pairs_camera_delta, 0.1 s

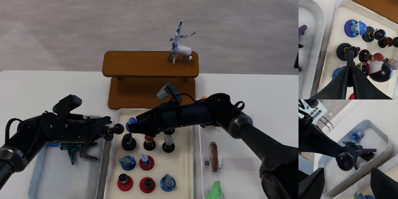R -31 63 791, -93 18 33, 27 -29 92, 54. L -129 88 802, 45 12 89, 83 -42 -36, 7. Camera 866, -4 -53 -85

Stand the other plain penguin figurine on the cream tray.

R: position x=+0 y=+0 z=+0 rotation rx=+0.0 ry=+0.1 rz=+0.0 grip=-1 | L: position x=+6 y=-7 z=-4 rotation rx=+0.9 ry=+0.9 rz=-0.6 grip=-7
